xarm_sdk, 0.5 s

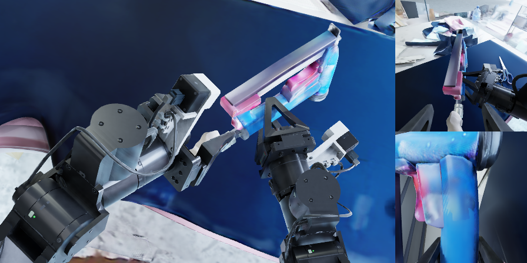R 401 79 272, 76 64 -8, -13 3 -99, 42. L 294 133 398, 85 -36 -39, -38 -93 4, 60. Camera 39 19 1054, 33 17 -93, 46 -89 0
right.set_servo_cartesian([401.1, 79.1, 271.9, -94.5, 5.9, -50.3])
right.set_gripper_position(386)
left.set_servo_cartesian([294.3, 133.1, 397.7, 174.1, -66.7, -16.6])
left.set_gripper_position(554)

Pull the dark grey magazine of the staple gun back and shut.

right.set_servo_cartesian([400.7, 78.2, 309.8, -84.5, 5.6, -49.3])
right.set_gripper_position(0)
left.set_gripper_position(555)
